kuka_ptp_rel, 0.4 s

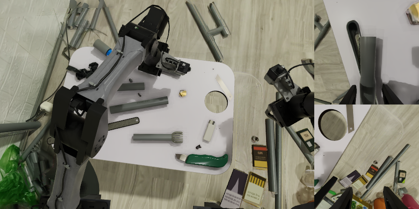R joints -22 100 81 -64 -8 -54, 329 -335 118, 16 11 -98, 53 -85 -1, 49. L joints -22 138 119 -55 11 85, 478 4 36, 15 -27 -95, -93 29 -23, 42. Camera 153 -6 759, 25 1 -97, 7 -100 0

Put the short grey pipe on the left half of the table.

R: GRIP(48.7)
L: PTP_REL {A1 0.03, A2 0.03, A3 -0.42, A4 0.38, A5 0.00, A6 0.02}
L: GRIP(41.9)
